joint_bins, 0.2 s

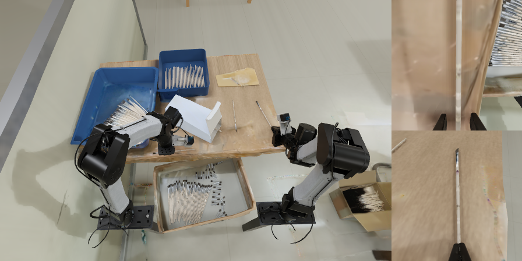R joints -17 104 22 47 -29 -18, 367 -337 13, 83 25 -51, 28 -96 -2, 2. L joints -30 105 64 -48 1 56, 271 150 13, 0 -2 -100, -100 -7 1, 25. Camera -102 25 861, 49 0 -87, -3 -100 -2

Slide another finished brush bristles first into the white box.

128 127 128 128 128 128 0 128 128 127 129 128 128 56
